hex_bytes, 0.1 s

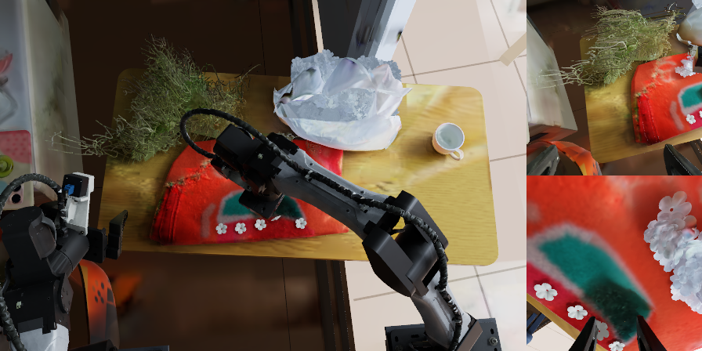R 6 1071 297, -2 100 3, 52 -1 86, 37. L -283 938 239, 19 66 73, 97 -1 -24, 93. Camera 1124, 0 95 31, 100 0 0

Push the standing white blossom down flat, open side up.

8037FD8048047F98079CF800800800800800800012
